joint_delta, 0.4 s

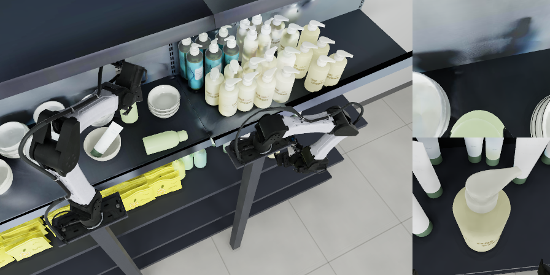R joints -101 192 81 11 -55 -101, 96 -549 -351, 83 -6 -56, -8 -100 -1, 90. L joints -49 91 63 -25 -29 -26, 328 60 154, 72 -9 -68, -18 -98 -7, 37. Camera -516 156 1116, 48 -23 -84, -43 -90 0

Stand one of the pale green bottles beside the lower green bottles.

R500500500500500500501 L424428607356443447463
